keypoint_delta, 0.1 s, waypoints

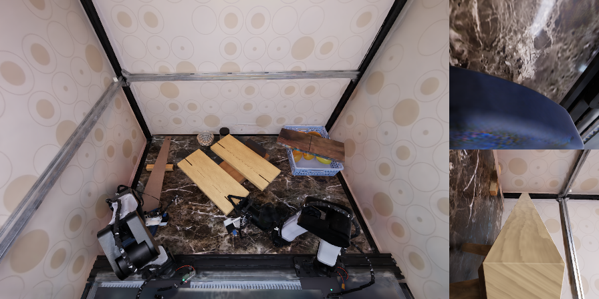R 21 752 356, -78 0 62, -1 -100 -1, 19. L -354 842 234, -4 97 -25, 38 -22 -90, 28. Camera 891, -1 76 65, 100 1 0

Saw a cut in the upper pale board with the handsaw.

R500500500500481500500519501 L500513505473509532493494481
